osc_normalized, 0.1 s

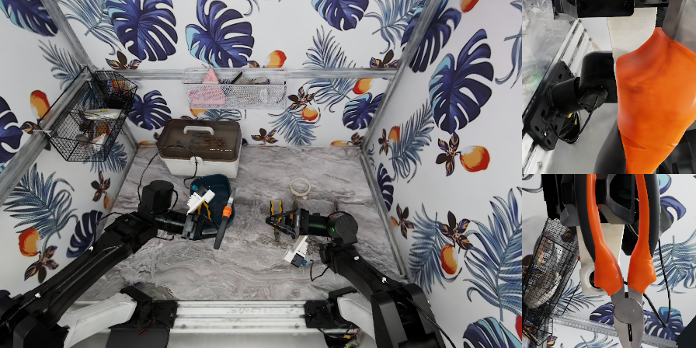R 191 -95 280, 6 99 14, -41 -10 90, 92. L 161 48 267, -13 -97 -23, -45 -15 88, 14. Camera -119 -64 882, 62 0 -79, 0 -100 0

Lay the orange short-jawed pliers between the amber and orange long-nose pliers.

[-0.002, 0.016, 0.008, -0.006, -0.031, 0.016, -0.99, -0.007, -0.004, 0.008, -0.010, -0.008, -0.014, 1.00]
